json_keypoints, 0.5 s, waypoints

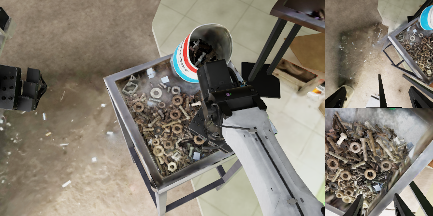R 328 -98 94, 14 1 -99, -37 -93 -6, 47. L 280 273 302, 48 -1 -88, 1 -100 2, 95. Camera 71 -32 802, 39 8 -92, 20 -98 0
{"right": {"points": [311.0, -99.4, 212.9, 340.3, -66.9, 96.3, 315.8, -128.8, 92.0]}, "left": {"points": [223.1, 273.9, 407.1, 280.8, 215.4, 302.6, 279.8, 329.9, 300.7]}}

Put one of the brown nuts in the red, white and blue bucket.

{"right": {"points": [322.3, -75.6, 171.2, 355.8, -50.5, 54.0, 322.0, -107.2, 50.8]}}
